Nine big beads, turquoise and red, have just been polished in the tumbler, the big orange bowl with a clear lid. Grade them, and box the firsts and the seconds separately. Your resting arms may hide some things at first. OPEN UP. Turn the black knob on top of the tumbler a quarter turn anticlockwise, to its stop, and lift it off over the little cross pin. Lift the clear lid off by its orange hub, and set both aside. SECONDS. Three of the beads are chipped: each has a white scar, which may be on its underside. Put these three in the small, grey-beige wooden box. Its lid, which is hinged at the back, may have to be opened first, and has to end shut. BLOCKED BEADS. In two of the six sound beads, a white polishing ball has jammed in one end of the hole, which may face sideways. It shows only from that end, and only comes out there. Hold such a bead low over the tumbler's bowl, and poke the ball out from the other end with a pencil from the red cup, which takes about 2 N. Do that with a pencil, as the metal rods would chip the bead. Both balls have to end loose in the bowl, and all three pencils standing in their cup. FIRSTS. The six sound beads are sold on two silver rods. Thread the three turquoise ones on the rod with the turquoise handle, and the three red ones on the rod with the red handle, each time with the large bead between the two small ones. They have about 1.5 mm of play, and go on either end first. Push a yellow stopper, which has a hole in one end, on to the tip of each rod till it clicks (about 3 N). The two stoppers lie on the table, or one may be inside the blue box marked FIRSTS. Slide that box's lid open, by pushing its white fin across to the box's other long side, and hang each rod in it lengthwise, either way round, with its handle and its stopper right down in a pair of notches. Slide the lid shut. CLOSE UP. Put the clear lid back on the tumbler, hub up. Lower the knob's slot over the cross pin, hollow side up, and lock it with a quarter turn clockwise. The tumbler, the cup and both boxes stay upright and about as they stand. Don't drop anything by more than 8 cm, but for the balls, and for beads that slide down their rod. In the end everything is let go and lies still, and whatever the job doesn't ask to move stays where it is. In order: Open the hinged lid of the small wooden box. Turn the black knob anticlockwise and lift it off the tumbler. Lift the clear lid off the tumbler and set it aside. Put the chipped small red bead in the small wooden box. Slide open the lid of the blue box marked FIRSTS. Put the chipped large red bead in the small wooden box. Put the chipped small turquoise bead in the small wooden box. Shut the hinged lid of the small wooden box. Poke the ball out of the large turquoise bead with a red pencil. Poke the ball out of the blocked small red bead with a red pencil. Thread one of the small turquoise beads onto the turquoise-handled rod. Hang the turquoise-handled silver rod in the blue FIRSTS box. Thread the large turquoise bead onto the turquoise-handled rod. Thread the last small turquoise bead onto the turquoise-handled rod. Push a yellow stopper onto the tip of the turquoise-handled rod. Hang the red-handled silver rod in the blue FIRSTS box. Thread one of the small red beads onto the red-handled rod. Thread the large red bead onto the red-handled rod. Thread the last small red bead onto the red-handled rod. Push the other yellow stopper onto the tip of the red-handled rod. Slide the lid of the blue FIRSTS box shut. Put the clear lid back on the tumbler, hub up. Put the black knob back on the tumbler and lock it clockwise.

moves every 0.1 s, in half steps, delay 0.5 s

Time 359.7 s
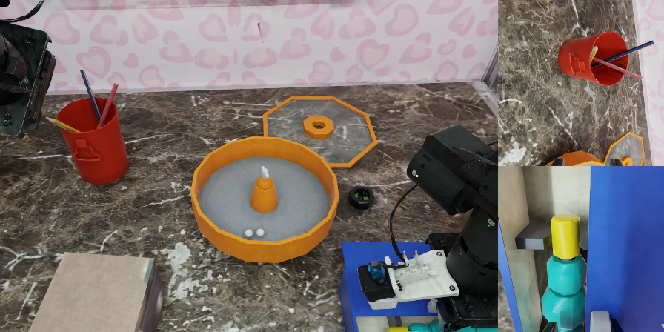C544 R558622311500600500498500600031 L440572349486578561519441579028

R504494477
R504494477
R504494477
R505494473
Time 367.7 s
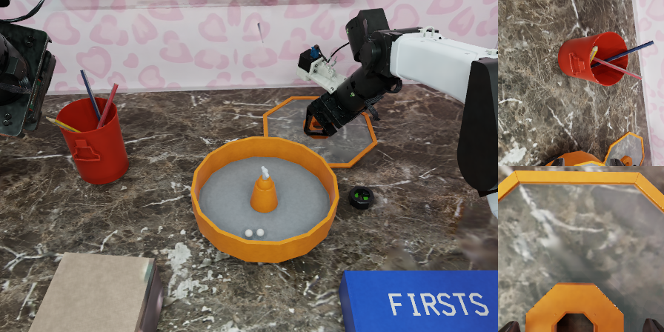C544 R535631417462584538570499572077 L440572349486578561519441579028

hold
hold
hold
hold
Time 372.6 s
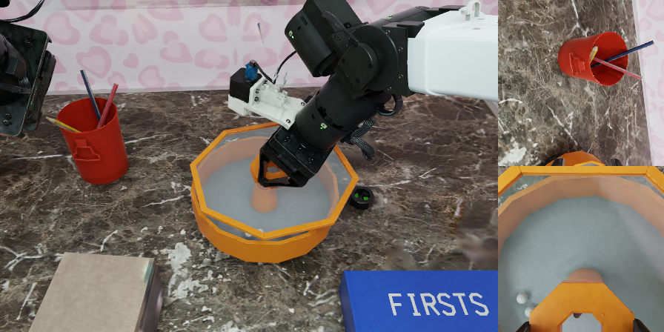C544 R508603356455587523549502587058 L440572349486578561519441579028

R493488512509500505490
R493488512509500505490
R493488512509500505490
R494486510507500504490
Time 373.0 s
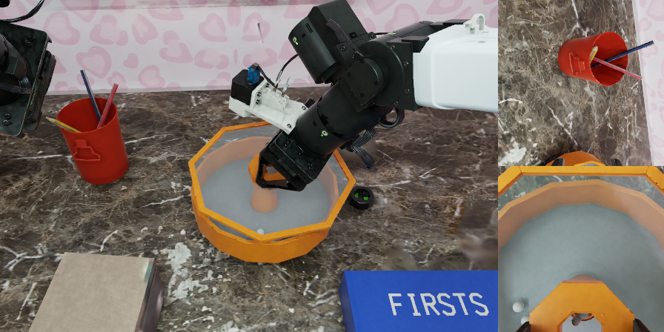C544 R508603356453584527550500587058 L440572349486578561519441579028

R495486509505500503490
R495486509505500503490
R495486509505500503490
R495486509505500503490
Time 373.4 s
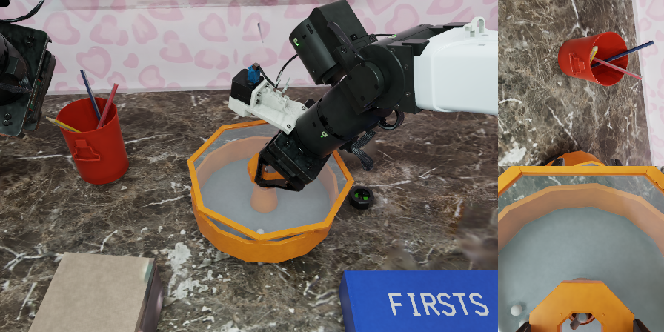C544 R507603356452583528550500587058 L440572349486578561519441579028

R495486509505500503490
R496486507
R496488507
R496488507
R496488507
R496488507
R497490505
R498490503
R498492503
R499492502
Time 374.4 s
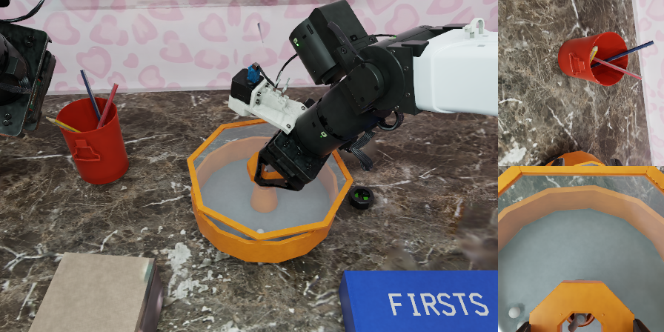C544 R507603357452583529550499587058 L440572349486578561519441579028

R499492502
R499492502
R499492502
R499494502
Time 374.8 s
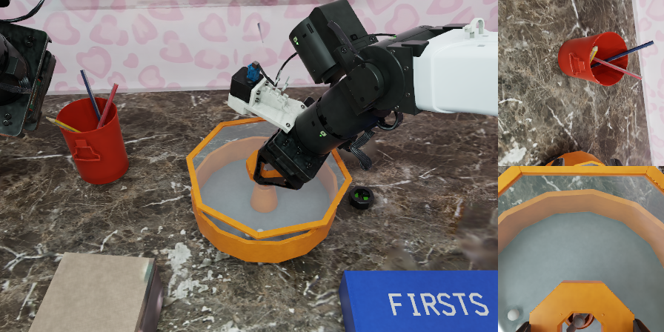C544 R507603357451582529550499587058 L440572349486578561519441579028

R500496500
hold
hold
R499500497
R496500495
R496500495
R498500496
R498500496
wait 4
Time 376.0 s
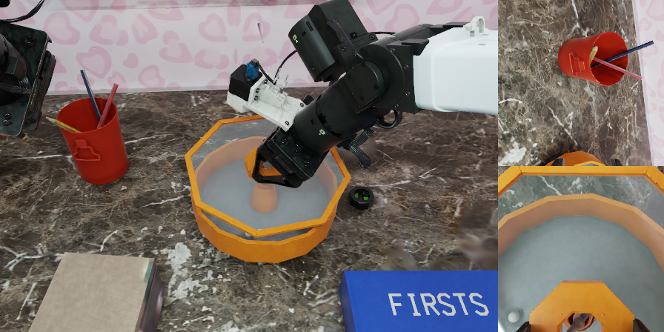C544 R506602357451582530549498587058 L440572349486578561519441579028

R503504499
R503508499
R503512499497500498490
R501516498
R501520498
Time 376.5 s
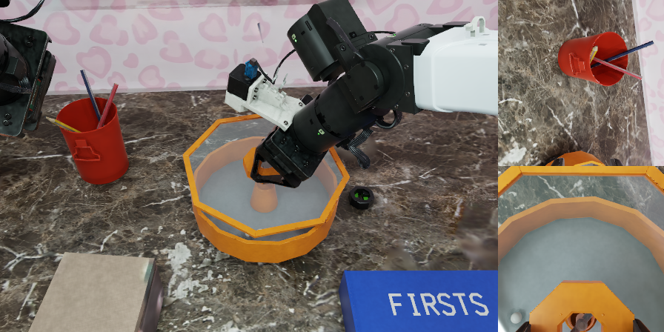C544 R506602357450581530549498587058 L440572349486578561519441579028

R501526498496498495490
R501532498494498494490
R502538497492498493490
R502544497491498492490
R502544497491498492490
R502550497489498491490
R502556497489498491490
R502556497489498491490
R502556497489498491490
R502558497489498491490
R502556497489496491490
R505554496489498491490
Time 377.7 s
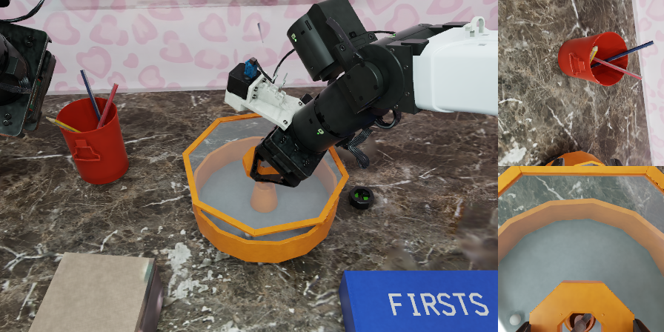C544 R506602358450581530550498587058 L440572349486578561519441579028

R505554496489498491490
R505554496489498491490
R505554496489498491490
R503554495489498491490
